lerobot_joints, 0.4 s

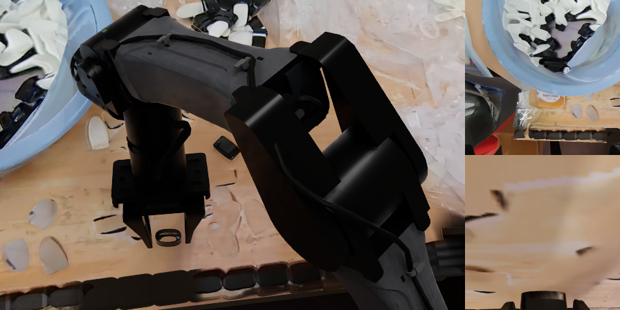R joints 38 132 100 -78 -14 35, 250 22 18, -43 -1 -90, 0 -100 2, 41. L joints 13 77 98 -85 6 11, 274 282 310, 44 2 -90, 3 -100 -1, 92. Camera 2 3 699, 45 -9 -89, -11 -99 4
{"right_j1.pos": 37.8, "right_j2.pos": 132.2, "right_j3.pos": 100.2, "right_j4.pos": -78.2, "right_j5.pos": -13.9, "right_j6.pos": 35.3, "right_grip.pos": 44, "left_j1.pos": 13.3, "left_j2.pos": 77.4, "left_j3.pos": 98.4, "left_j4.pos": -84.7, "left_j5.pos": 5.6, "left_j6.pos": 10.9, "left_grip.pos": 100}

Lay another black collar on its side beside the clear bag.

{"right_j1.pos": 37.9, "right_j2.pos": 123.9, "right_j3.pos": 99.7, "right_j4.pos": -76.0, "right_j5.pos": -9.3, "right_j6.pos": 42.8, "right_grip.pos": 44, "left_j1.pos": 13.3, "left_j2.pos": 77.4, "left_j3.pos": 98.4, "left_j4.pos": -84.7, "left_j5.pos": 5.6, "left_j6.pos": 10.9, "left_grip.pos": 100}
